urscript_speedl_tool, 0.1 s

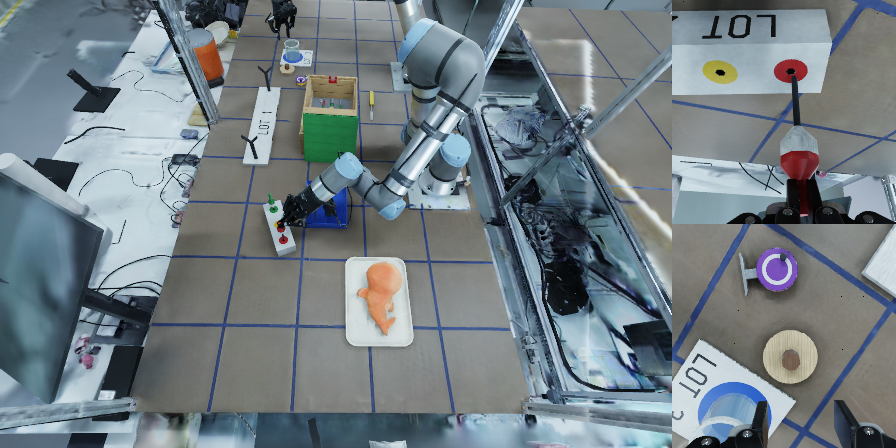R -237 825 1523, -1 100 0, -83 -1 -55, 46. L -152 841 463, -70 65 -28, 36 -1 -93, 8. Camera 1014, 3 87 48, 100 -3 0

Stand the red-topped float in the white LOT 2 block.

speedl(in_tool([0.000, 0.000, 0.000, 0.00, 0.00, 0.00]), a=5) # right
rq_move(116) # right
speedl(in_tool([0.009, -0.001, 0.007, 0.01, -0.06, -0.02]), a=5) # left
rq_move(255) # left
